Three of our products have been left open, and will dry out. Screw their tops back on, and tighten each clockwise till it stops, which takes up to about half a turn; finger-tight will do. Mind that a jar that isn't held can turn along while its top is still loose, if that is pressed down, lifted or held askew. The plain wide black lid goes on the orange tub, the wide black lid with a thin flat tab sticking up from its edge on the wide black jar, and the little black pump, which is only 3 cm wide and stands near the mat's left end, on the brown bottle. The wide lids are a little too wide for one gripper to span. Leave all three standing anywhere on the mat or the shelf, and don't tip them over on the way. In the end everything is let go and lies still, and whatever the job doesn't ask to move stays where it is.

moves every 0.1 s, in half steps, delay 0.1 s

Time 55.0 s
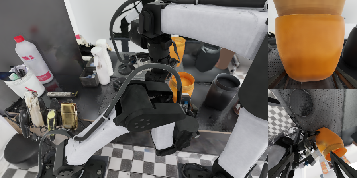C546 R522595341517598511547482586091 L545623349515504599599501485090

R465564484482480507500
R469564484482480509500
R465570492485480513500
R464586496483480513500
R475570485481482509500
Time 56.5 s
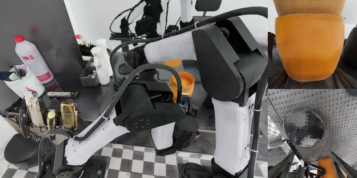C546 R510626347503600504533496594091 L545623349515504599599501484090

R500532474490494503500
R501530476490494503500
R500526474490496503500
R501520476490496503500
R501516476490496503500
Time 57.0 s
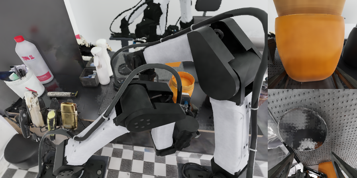C546 R510628347503600503533496594091 L545623349515504599599501484090

R499514476490496503500
R499514476490496503500
R499512476492496502500
R499510480492496502500
R497504488
R496500494
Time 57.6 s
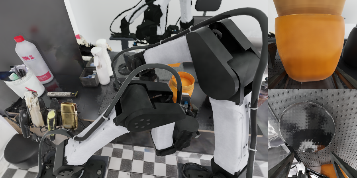C546 R510630345502600500532500595091 L545623349515504599599501484090

R498500496
hold
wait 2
R494502500
R484504501
R478506501502500498500
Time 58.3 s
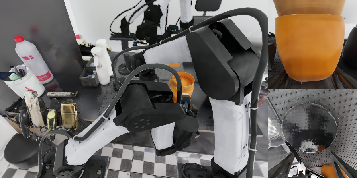C546 R510630344501600499531501595091 L545623349515504599599501484090

R470506504
R465498510
R463492520506504502500
R471490520506504502500
R475490517506504502500
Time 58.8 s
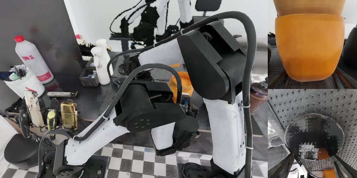C546 R506633344502600498530502595091 L545623349515504599599501484090

R475488515506504502500
R473488516
R471490518
R471490518
R479490513
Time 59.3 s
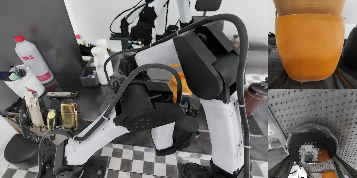C546 R503632346501600499531501595091 L545623349515504599599501484090

R483490511
R486490509
R486490509
R486490509
R488490509
R490492509504502500494
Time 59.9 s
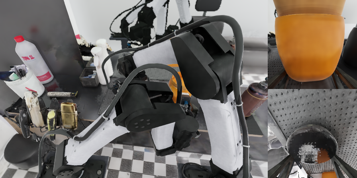C546 R501632346501600499531500595091 L545623349515504599599501484090

R496496506502502498494
R500498504500500498493
R502500502500500500504
hold
hold
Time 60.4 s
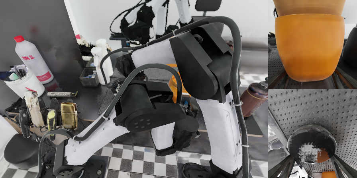C546 R500631347501600500532500595090 L545623349515504599599501484090

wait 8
R504470498
R506440498500498500500
R524404503504488502500
R535376516510478507500
R555360519513472511500
R563362522513468511500
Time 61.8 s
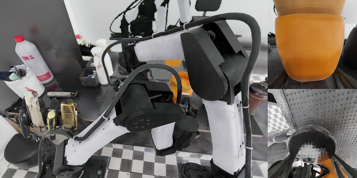C546 R507621343505600494527504596090 L545623349515504599599501484090

R569370516511464509500
R569376512510460507500
R571378512510458507500
R575378514512456507500
R576402524512458507500
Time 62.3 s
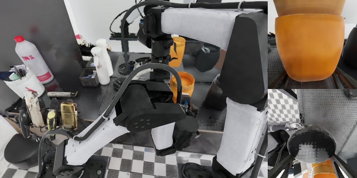C546 R523597343503600495508505600090 L545623349515504599599501484090

R576426528512458507500
R574446528508458506500
R574468532506456504500
R572482540508456504500
R566494540506458502500
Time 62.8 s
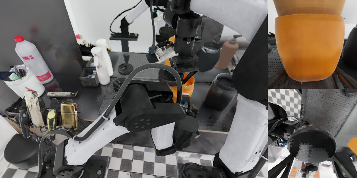C546 R541586349501600498484502599090 L545623349515504599599501484090

R546498531504468502500
R536504530502472500500
R534508528502476500500
R534508530502478500500
R530506528504482502500
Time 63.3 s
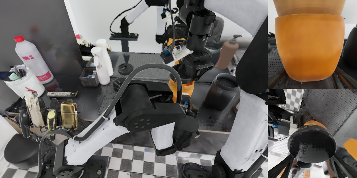C546 R550587352501600497470503595090 L545623349515504599599501484090

R524506527504484502500
R519504525504488502500
R515504523504488502500
R515504523504490502500
R515502523504492502500
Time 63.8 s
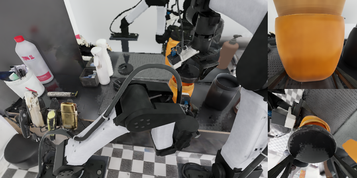C546 R554589355500600497462503593090 L545623349515504599599501484090

R515502523504492500500
R509502519504494500500
R505500518
R505498516
R505498516
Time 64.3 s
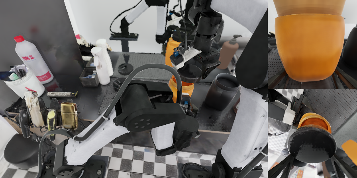C546 R556589356500600497459503591090 L545623349515504599599501484090

R505500514
R505500514
R503500510
R502498508
R500498504
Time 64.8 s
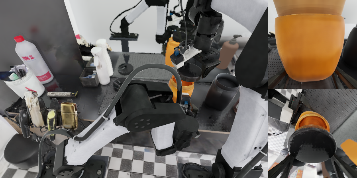C546 R556589358500600499459501591090 L545623349515504599599501484090

hold
hold
hold
R491496486508500506500
R483492475513500509500
R477488455513500511500
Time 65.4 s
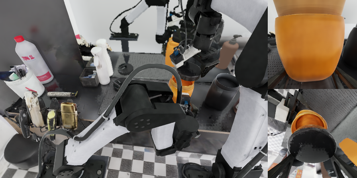C546 R556591358500600502459498591090 L545623349515504599599501484090

R475478453513500511500
R480488463515500513500
R486502471515500515500
R488510473509500514500
R489510475503500512500
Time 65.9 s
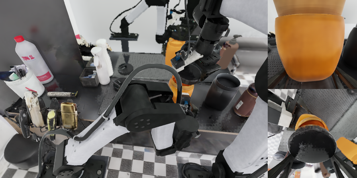C546 R555590355494599513459485590090 L545623349515504599599501484090

R491510481500500508500
R491512484500500506500
R491510484
R493504484
R495502486
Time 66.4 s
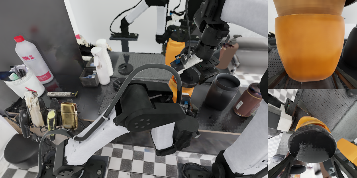C546 R554592354492599514459484590090 L545623349515504599599501484090

R497500486
R497498488
R497498488
R497496488
R498496492
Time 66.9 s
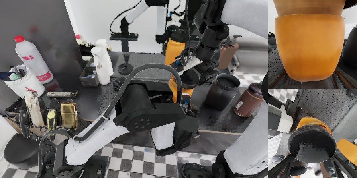C546 R554593353492599514459484590090 L545623349515504599599501484090

R496498494
R496502496
R496502498
hold
R492500508498500500500
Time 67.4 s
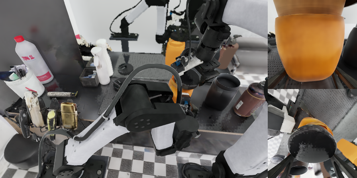C546 R554593352491599514459483590090 L545623349515504599599501484090

R489500517496500498500
R489502521490500495500
R489506523483502491500
R493510516479502487500
R501510514479502483500
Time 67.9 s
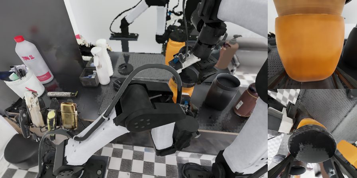C546 R552592354492599509459489591090 L545623349515504599599501484090

R505510510487502485500
R506516508491502486500
R504520504493502490500
R504524504494500492500
R502528504494500494500
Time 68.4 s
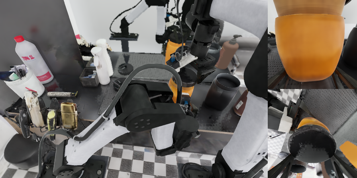C546 R552593354497600503459496591090 L545623349515504599599501484090

R502534502492500494500
R502532500492500494500
R504528498490500493500
R504524498492500492500
R504522498492500492500
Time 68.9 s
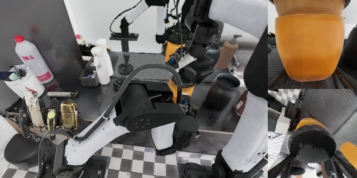C546 R552594355496600503459496591090 L545623349516504599599501484090

R504522498492500492500
R504520498492500492500
R504518498494500494500
R504512500
R504512500
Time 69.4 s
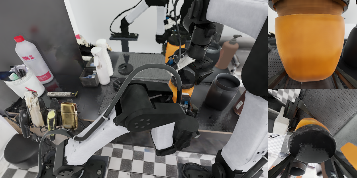C546 R552596355498600502459498591090 L545623349516504599599501484090

R504510498
R502510494496516498490
R499512490496534498490
R501514488496548500490
R501514484496558500490
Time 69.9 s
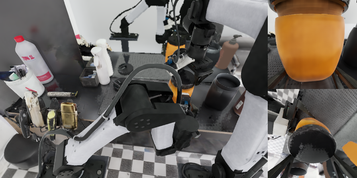C546 R552596354500600501468498595089 L545623349516504599599501484090

R499512482496562500490
R499512482496564502490
R499512484496564502490
R497512484496564502490
R497512484496566502490
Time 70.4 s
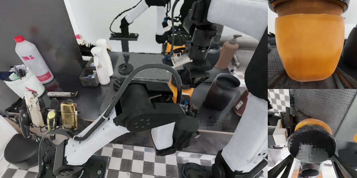C546 R552596352500600501499499600089 L545623349516504599599501484090

R495512484496566502490
R495512484496566502490
R493512486498566502490
R493512486498566502490
R491512486498566502490
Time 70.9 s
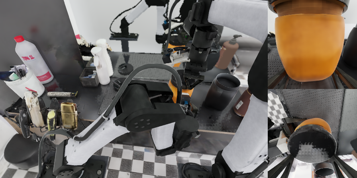C546 R551596350501600500535499594089 L545623349516504599599501484090

R491506488498562502490
R491502490500560502490
R491502490502562502490
R489502491502562502490
R489504491502562502490
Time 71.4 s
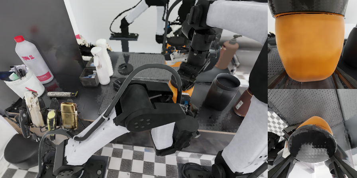C546 R550597349501600499567500574089 L545623349516504599599501484090

R490506493502562502490
R490510495502564502490
R490512495500564500490
R490510495500564500490
R490512497500564500490
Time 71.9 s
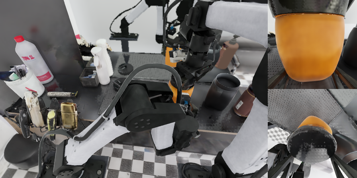C546 R548597347501600499591499543089 L545623349516504599599501484090

R490510499500564500490
R490510499500564500490
R490512501500564500490
R490510501498564500490
R490510503498564500490
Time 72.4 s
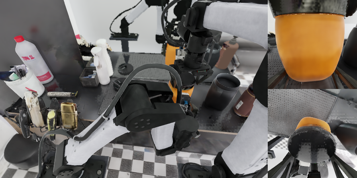C546 R546597347501600499599499511089 L545623349516504599599501484090

R492510502498564500490
R492512504498564500490
R492514506500564498490
R492510506498566498490
R494508506498568498490
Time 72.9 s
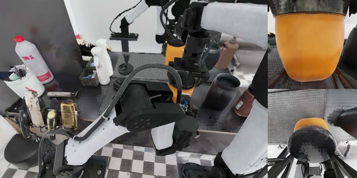C546 R543597347500600499597500476089 L545623349516504599599501484090

R494512508498568498490
R495516510498566498490
R497518510498566498490
R497522510498566496490
R499522510496568496490
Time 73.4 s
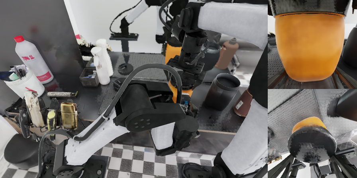C546 R541597348500600500583500444089 L545623349516504599599501484090

R499524512496570498490
R499524512496572498490
R500500500500500500490
R500500500500500500490
R502500502500496500488
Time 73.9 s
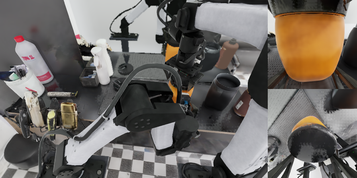C546 R540597349500600500569500427087 L545623349516504599599501484090

R502502502500498500488
R502500504500510500488
R502500508500522500490
R501500510500532500490
R500500500500500500490
hold
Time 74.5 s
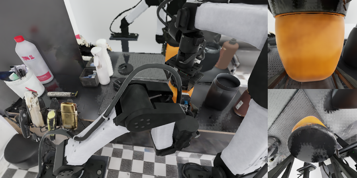C546 R540597349500600500568500427087 L545623349516504599599501484090

hold
hold
R502500500500502500514 L500500502500498500514
R502500500500502500505
hold
R502496502
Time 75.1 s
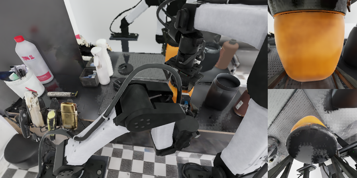C546 R540598349500600499568499427090 L545623349516504599599502484091

R502494502
R502494502
R500482500 L499494488
R496468496 L496490474
R494448498500496500500 L485488457496506496500
R492430502498492500500 L476484439492512494500
R475444517508478500500 L467468444490518493500
R461468524514462495500 L467452456489522489500
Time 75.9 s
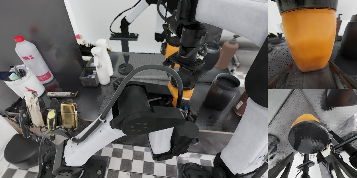C546 R540591348501600497569496428091 L542623342520508598598506479091

R453482523514452493500 L478442467482528493500
R453484523516448491500 L490440469476534499500
R457482525517446489500 L505446476481528491500
R455480527519444489500 L509462485489518483500
R454482531519444489460 L502494492493510490500
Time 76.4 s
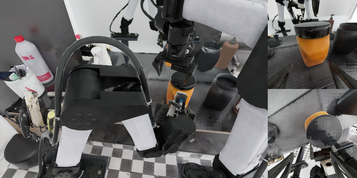C546 R532590349507600503586495449091 L539614338533518593594505466091

R452486531519444491460 L494506492496506498500
R448492531518444491476 L494502494
R446494529517444489494 L492500496
R442502529517444489500 L494496498
R440504532517444489500 L496494498
